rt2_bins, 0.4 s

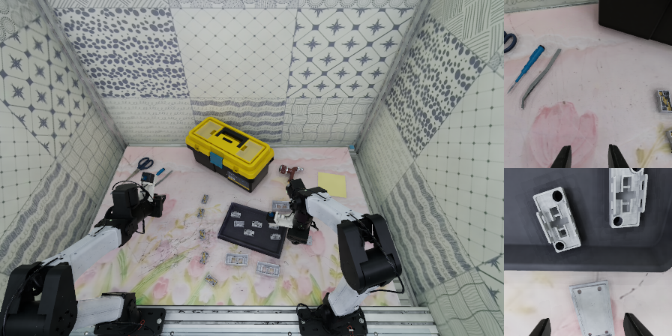R 266 -222 45, -1 4 -100, 96 -28 -2, 54. L 373 278 125, 80 -14 -59, -17 -99 0, 29. Camera -109 -63 886, 63 0 -77, 0 -100 0

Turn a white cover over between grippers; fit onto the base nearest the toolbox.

0 130 154 130 126 129 68 96 128 128 128 128 128 128 171
